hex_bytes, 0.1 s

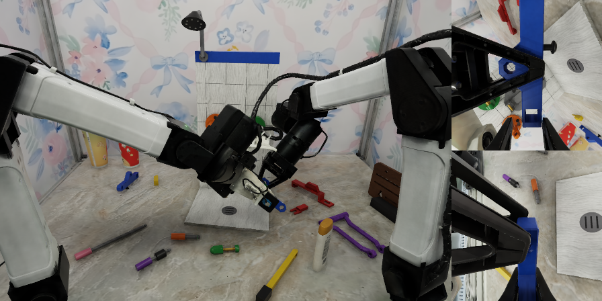R 81 341 567, -61 75 -24, 9 37 92, 14. L 32 302 573, 28 51 81, -62 75 -25, 31. Camera 484, 0 40 92, 100 -1 0

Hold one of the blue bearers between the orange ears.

800800800800800800F727F97FD7D97FC80280FAA9
